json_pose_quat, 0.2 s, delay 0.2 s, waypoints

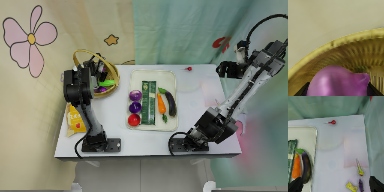R 251 -358 332, 61 7 -79, 0 -100 -9, 93. L 472 294 50, 82 0 -57, -25 -90 -37, 75. Camera -199 30 902, 49 -2 -87, -1 -100 2
{"right": {"position": [0.251, -0.358, 0.332], "rotation": [0.044, -0.945, 0.016, -0.323], "gripper": 0.093}, "left": {"position": [0.472, 0.294, 0.050], "rotation": [0.108, -0.862, 0.202, -0.452], "gripper": 0.075}}

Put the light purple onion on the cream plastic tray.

{"right": {"rotation": [0.042, -0.946, 0.013, -0.322]}, "left": {"position": [0.467, 0.294, 0.060], "rotation": [0.108, -0.866, 0.194, -0.447], "gripper": 0.058}}
